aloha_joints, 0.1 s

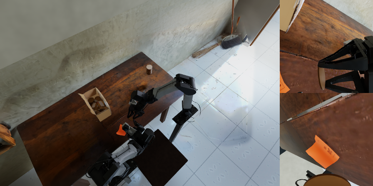R joints 45 99 53 -6 -29 81, 231 41 74, 3 72 -69, -43 -61 -66, 48. L joints -84 68 21 4 -62 -74, 171 80 126, 91 -26 -32, -6 -84 54, 51. Camera -175 300 1147, 41 -35 -84, -65 -76 0
[-1.474, 1.186, 0.363, 0.075, -1.078, -1.291, 0.54, 0.794, 1.732, 0.930, -0.110, -0.514, 1.414, 0.51]

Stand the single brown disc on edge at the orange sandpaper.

[-1.474, 1.186, 0.363, 0.075, -1.078, -1.291, 0.53, 0.799, 1.663, 0.887, 0.040, -0.551, 1.510, 0.44]
